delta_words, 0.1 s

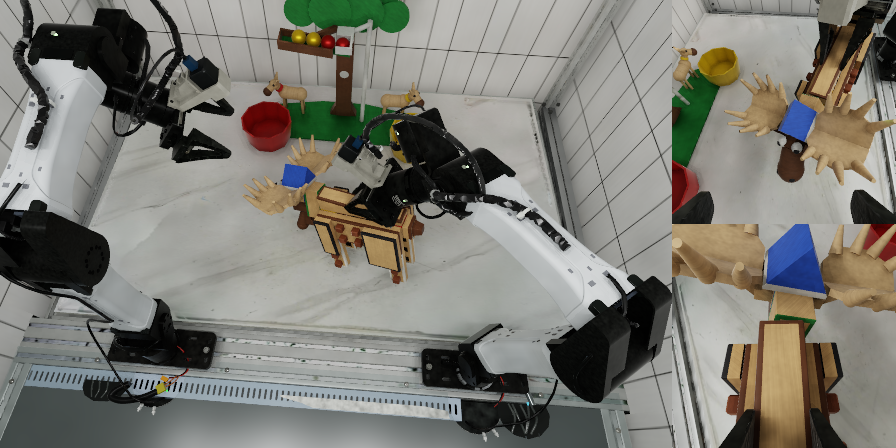R 38 614 381, -66 72 23, 42 9 90, 31. L -178 512 451, 79 61 7, 6 4 -100, 84. Camera 847, 1 88 48, 100 -1 0

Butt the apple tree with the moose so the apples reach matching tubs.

R left 8 down 6 away 61 tipaway 1 cw 23 tipright 6 close 31 L left 20 up 6 away 16 tipaway 1 ccw 3 close 1
